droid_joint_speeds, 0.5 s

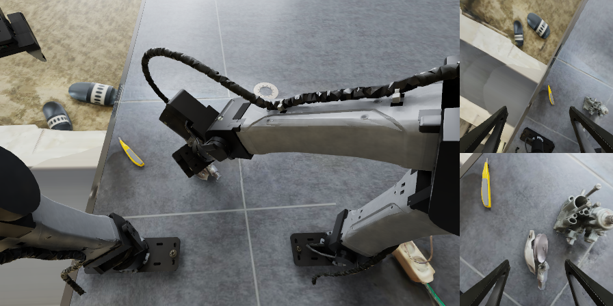R joints 59 95 61 -29 10 16, 223 89 82, 37 29 -88, 65 -76 2, 81. L joints 30 88 104 -82 0 0, 285 393 296, 36 21 -91, 50 -87 0, 93. Camera -40 29 547, 49 -4 -87, -3 -100 2

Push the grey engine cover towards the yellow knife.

[-0.02, -0.05, -0.10, 0.05, -0.01, -0.02, 0.11, 0.00, 0.00, 0.00, 0.00, 0.00, 0.00, 0.00]
